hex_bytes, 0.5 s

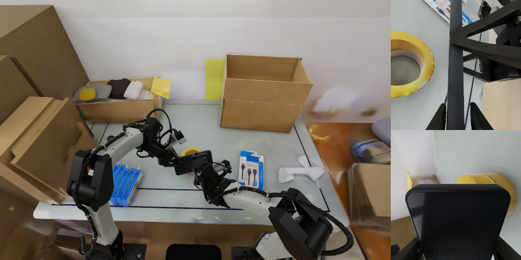R 1 717 454, -23 48 84, 14 88 -46, 79. L -74 705 444, 77 62 -16, 24 -51 -83, 28. Camera 850, -1 75 66, 100 1 0

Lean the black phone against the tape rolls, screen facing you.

7FB80B8047F77F37EB9968037FD8048107F9807FFF
